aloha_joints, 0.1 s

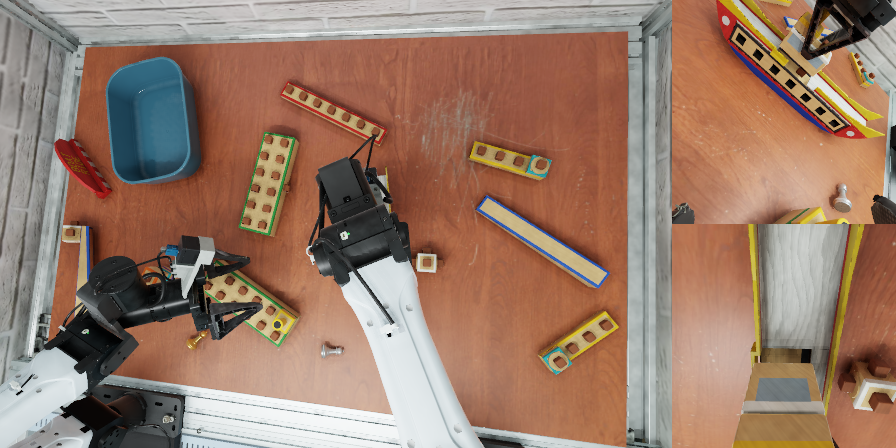R joints 26 111 88 -66 0 17, 332 -143 95, 0 1 -100, 15 -99 -1, 31. L joints -23 85 28 21 43 -11, 264 60 112, 27 -86 -43, -67 -49 56, 93. Camera 318 -181 696, 9 17 -98, 7 -98 -17
[-0.407, 1.480, 0.490, 0.359, 0.756, -0.195, 0.99, 0.452, 1.939, 1.542, -1.160, 0.002, 0.294, 0.33]

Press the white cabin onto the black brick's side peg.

[-0.407, 1.480, 0.490, 0.359, 0.756, -0.195, 0.99, 0.450, 1.947, 1.528, -1.148, -0.001, 0.296, 0.00]
